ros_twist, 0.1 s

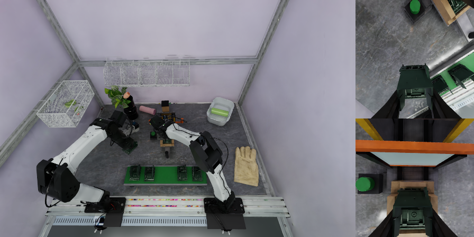R 388 4 83, 49 3 -87, 7 -100 1, 46. L 279 208 155, 17 -14 -98, -59 -80 1, 46. Camera -128 -87 884, 63 2 -77, 1 -100 -2

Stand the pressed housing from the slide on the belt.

right_twist: {linear: {x: -0.006, y: -0.007, z: 0.046}, angular: {x: -0.04, y: 0.03, z: 0.00}}
right_gripper: {position: 0.000}
left_twist: {linear: {x: -0.004, y: 0.003, z: -0.001}, angular: {x: 0.00, y: 0.00, z: 0.00}}
left_gripper: {position: 0.000}
